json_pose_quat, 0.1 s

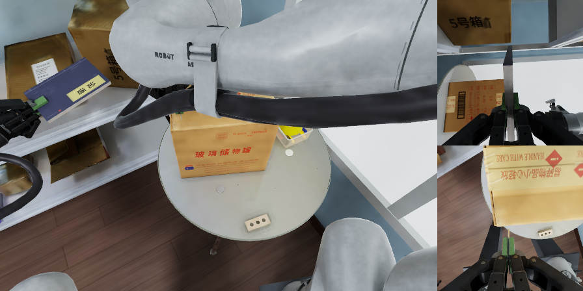R 434 11 355, 3 -2 -100, -9 -100 1, 4. L 557 353 292, 57 -82 2, -3 1 100, 12. Camera 8 2 838, 54 -11 -84, -18 -98 1
{"right": {"position": [0.434, 0.011, 0.355], "rotation": [0.008, 0.999, -0.046, 0.017], "gripper": 0.004}, "left": {"position": [0.557, 0.353, 0.292], "rotation": [0.680, 0.669, 0.202, 0.222], "gripper": 0.012}}

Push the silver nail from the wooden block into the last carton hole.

{"right": {"position": [0.437, 0.029, 0.352], "rotation": [0.003, 1.000, -0.030, 0.009], "gripper": 0.000}, "left": {"position": [0.561, 0.340, 0.305], "rotation": [0.693, 0.694, 0.136, 0.139], "gripper": 0.000}}
